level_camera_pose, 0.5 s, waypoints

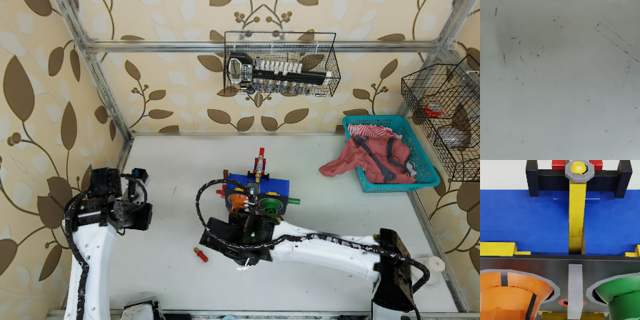R 21 673 375, 10 52 85, 99 3 -13, 19. L -274 680 364, 7 89 46, 99 0 -15, 27. Camera 893, -1 78 63, 100 2 0
R505668344510552585599503487019 L432670341507589546599500485027

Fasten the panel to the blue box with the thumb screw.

R507669343513551585599500485020 L432670341507588546599500485028
